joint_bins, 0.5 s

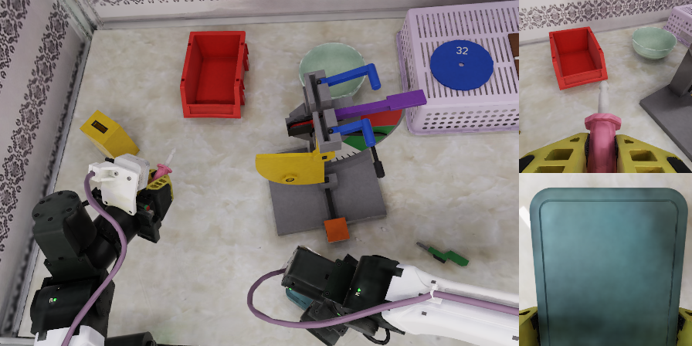R joints 69 97 59 -40 3 13, 127 4 44, 12 18 -98, 83 -55 0, 77. L joints 10 39 27 -14 29 12, 275 274 198, 86 -32 -40, -34 -94 1, 15. Camera -2 15 853, 40 14 -91, 6 -99 -13

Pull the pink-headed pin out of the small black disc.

123 144 152 123 111 54 182 128 128 128 127 127 128 0
